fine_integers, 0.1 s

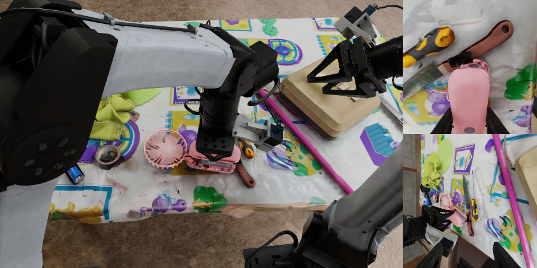R 278 -292 184, 27 65 -71, 10 -75 -65, 62. L 231 -96 60, 6 -3 -100, -96 27 -6, 39. Camera -84 -1 570, 57 -12 -82, -12 -99 6
27795,-29165,18406,-23970,30,-3714,6168,23083,-9571,5995,-18789,24847,-913,3924

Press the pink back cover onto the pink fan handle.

27474,-28658,18401,-23552,359,-3352,6150,22769,-9041,5897,-18670,24885,-442,3327
